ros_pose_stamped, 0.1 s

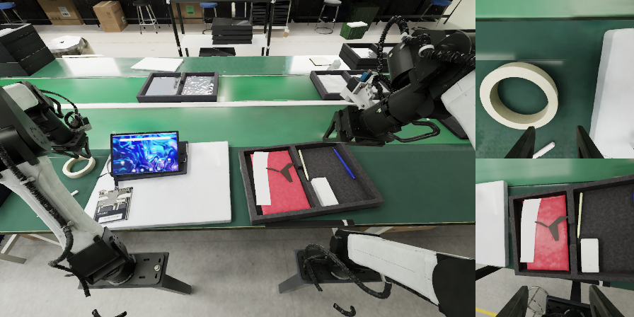R 226 -262 264, 37 24 -90, 6 -97 -23, 59. L 353 533 69, 1 0 -100, 0 -100 0, 39. Camera -85 -16 588, 62 -1 -78, -2 -100 0
right_pose: {position: {x: 0.2255, y: -0.2622, z: 0.2635}, orientation: {x: -0.974, y: -0.007, z: -0.192, w: 0.122}}
right_gripper: {position: 0.0591}
left_pose: {position: {x: 0.3529, y: 0.5329, z: 0.0693}, orientation: {x: -1.000, y: -0.002, z: -0.007, w: 0.001}}
left_gripper: {position: 0.0388}

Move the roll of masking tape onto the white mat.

right_pose: {position: {x: 0.2255, y: -0.2619, z: 0.2635}, orientation: {x: -0.974, y: -0.007, z: -0.191, w: 0.122}}
right_gripper: {position: 0.0604}
left_pose: {position: {x: 0.3528, y: 0.5338, z: 0.0652}, orientation: {x: -1.000, y: -0.001, z: -0.007, w: 0.001}}
left_gripper: {position: 0.0376}
